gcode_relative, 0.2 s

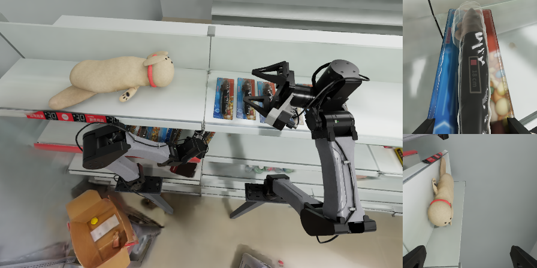R 160 -112 500, 16 99 1, 4 -1 100, 91. L 209 26 66, 70 -37 -61, -42 -91 6, 61. Camera -195 4 842, 51 3 -86, 7 -100 1

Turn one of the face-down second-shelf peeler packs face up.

T1 G91 G1 X0.0 Y0.0 Z0.0 A0.0 B0.0 C0.0 S92.0
T2 G91 G1 X4.3 Y3.1 Z-0.5 A-0.2 B-0.5 C1.2 S20.2
